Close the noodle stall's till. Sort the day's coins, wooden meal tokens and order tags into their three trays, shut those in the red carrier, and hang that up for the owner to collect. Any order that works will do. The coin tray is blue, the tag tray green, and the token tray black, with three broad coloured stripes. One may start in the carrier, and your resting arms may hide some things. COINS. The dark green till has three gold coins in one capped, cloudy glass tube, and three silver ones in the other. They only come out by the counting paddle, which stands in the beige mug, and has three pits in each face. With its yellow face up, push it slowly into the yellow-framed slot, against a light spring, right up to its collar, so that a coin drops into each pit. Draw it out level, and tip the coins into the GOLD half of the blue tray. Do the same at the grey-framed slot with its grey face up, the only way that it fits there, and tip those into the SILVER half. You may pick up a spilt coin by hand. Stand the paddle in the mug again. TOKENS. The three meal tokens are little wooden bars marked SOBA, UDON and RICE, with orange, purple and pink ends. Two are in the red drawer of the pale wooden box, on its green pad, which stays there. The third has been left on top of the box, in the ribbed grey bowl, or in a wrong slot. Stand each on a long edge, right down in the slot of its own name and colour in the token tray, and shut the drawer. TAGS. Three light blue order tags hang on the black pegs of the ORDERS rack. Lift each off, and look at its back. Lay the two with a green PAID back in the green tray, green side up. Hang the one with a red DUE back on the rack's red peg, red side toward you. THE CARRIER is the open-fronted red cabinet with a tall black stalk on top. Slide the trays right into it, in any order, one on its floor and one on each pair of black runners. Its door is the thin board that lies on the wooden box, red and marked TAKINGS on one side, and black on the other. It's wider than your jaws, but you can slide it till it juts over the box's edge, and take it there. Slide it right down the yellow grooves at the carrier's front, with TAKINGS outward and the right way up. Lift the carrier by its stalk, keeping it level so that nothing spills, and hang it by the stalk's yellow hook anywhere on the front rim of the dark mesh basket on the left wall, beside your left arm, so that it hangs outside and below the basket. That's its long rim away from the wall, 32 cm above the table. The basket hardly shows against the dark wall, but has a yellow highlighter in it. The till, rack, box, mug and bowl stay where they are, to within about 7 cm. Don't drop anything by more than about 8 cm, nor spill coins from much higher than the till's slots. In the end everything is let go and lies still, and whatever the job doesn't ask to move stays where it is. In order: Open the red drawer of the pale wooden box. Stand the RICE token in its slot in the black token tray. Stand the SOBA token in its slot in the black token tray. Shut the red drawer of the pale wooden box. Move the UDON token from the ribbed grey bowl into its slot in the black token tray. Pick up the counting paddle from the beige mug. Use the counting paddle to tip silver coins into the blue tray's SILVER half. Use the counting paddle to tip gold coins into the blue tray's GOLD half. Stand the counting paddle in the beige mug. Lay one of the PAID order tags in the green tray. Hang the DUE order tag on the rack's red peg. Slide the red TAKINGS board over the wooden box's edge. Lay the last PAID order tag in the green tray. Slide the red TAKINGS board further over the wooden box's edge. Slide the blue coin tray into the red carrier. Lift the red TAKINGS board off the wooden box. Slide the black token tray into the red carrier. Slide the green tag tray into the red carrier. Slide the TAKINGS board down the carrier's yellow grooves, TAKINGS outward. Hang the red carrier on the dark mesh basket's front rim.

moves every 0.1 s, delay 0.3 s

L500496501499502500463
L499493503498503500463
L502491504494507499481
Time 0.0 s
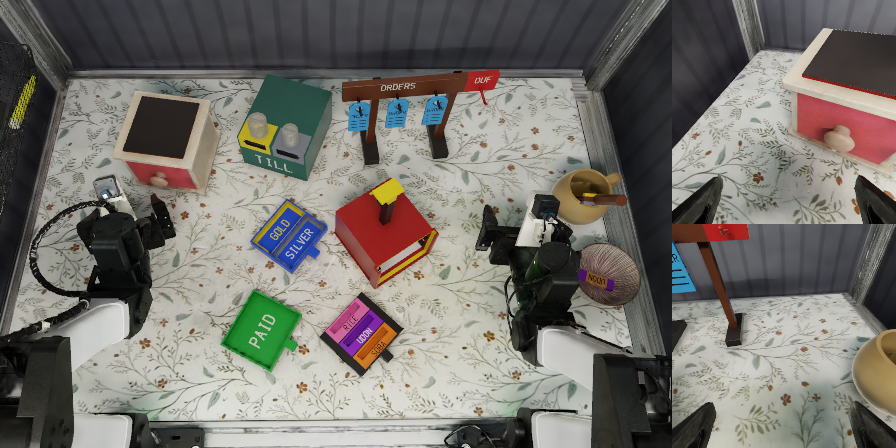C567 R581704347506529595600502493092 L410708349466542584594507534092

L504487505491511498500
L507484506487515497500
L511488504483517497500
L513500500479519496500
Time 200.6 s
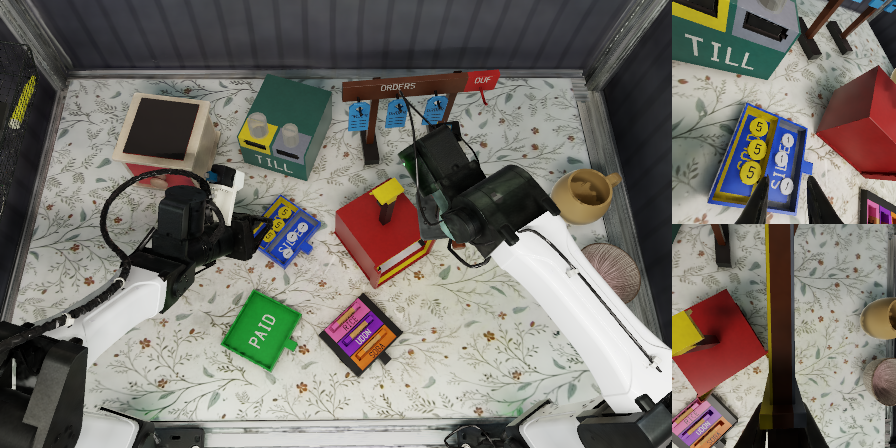C567 R545673332517587547598479504018 L471709341558560555581453466024

R535502498486486490490 L495515504497509519500
R538502498486486489490 L497514505497510519500
R541502497485486489490 L496515506498510520500
R541500497485485489490 L495516505497510520500
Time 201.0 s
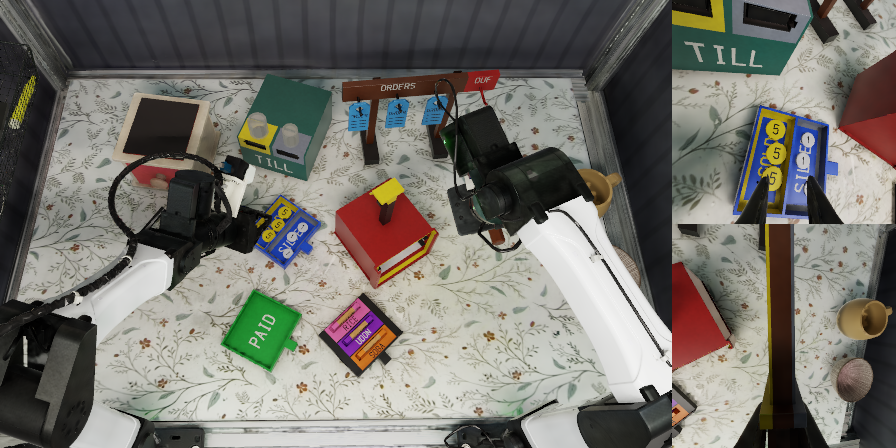C567 R559673334523590538593468517018 L470713345550571550585468458024

R540500498486486489490 L494516505497509520500
R541500498485486488490 L493516505497509519500
R542500498485485488490 L493516505498509518500
R541500499485486488490 L493516503497508517500
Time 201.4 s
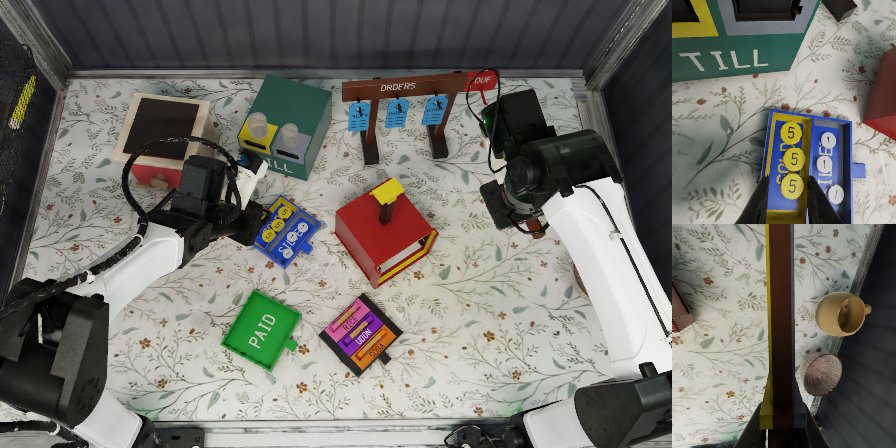C567 R571675335530591530588462528018 L469715349543578546585481451024

R542499500486486488490 L495519501498506513500
R542499502487486488490 L497521498498504509500
R540498503488487489490 L498521497499502506500
R541498504488487489490 L499518499500501504500
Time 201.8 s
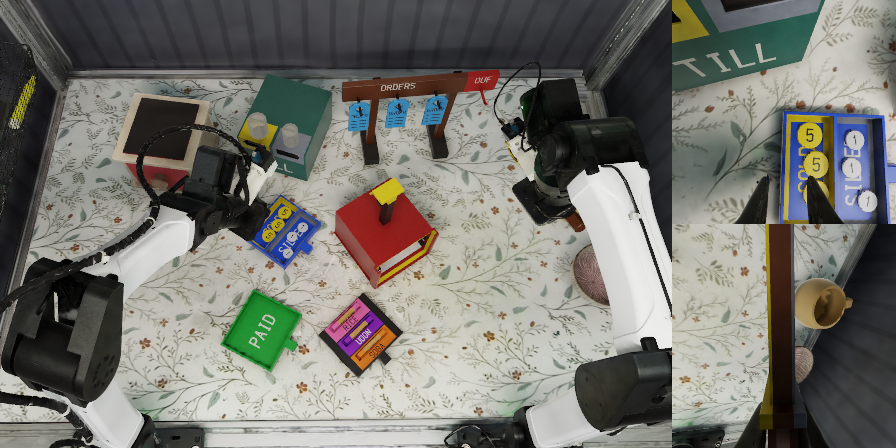C567 R587676337539590520579456543018 L468720352533585542583495444024

R542497505488487488490 L500515499
R540498504488487489490 L500513499
R541498504487487488490 L500511498
R541497504487487488490 L500509497
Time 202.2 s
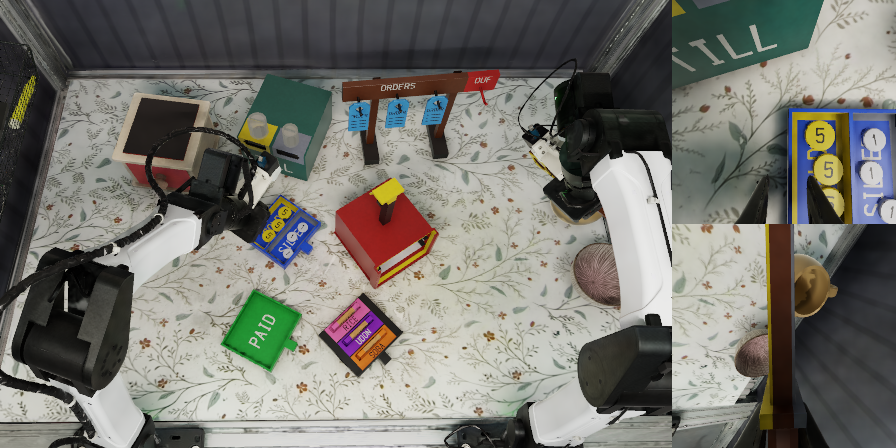C567 R599677338546588514571454554018 L467724353530586541581499442024

R539497505488488489490 L500508496
R527496503491491492490 L500508495
R522496503492491494490 L500508495
R519496502493492495490 L500508495
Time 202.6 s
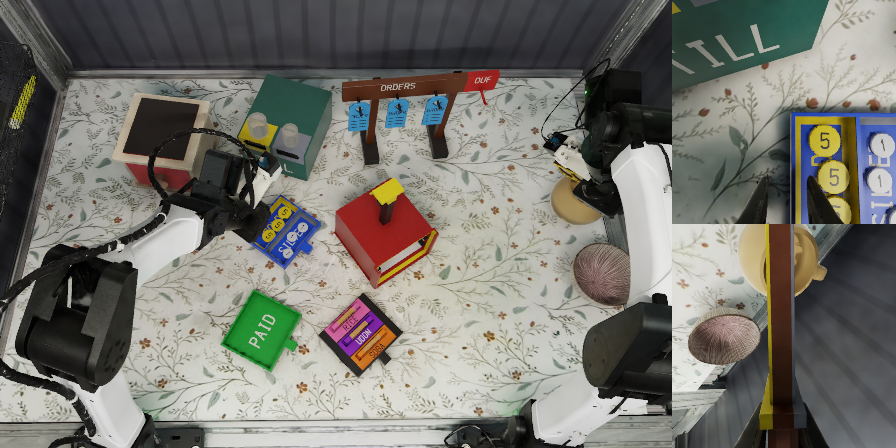C567 R614678339556583508558454567018 L467725354530586542581500442024

R519497502493493495490 L500507495
R519498501494494496490 L499505496
R515498501494495496490 L499503497
R512497500495495497490 L499502498
